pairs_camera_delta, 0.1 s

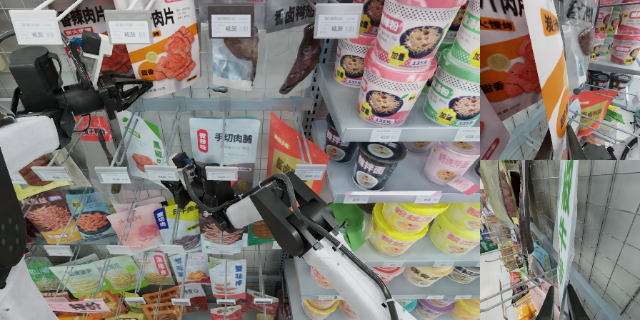R -206 56 877, -86 -28 42, 50 -58 64, 11. L -191 -153 630, 87 -33 37, 50 58 -65, 11. Camera 1908, 0 -73 -68

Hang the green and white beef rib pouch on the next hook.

R: position x=-1 y=-11 z=-9 rotation rx=+1.0 ry=-0.6 rz=+0.6 grip=-1 | L: grip=-1
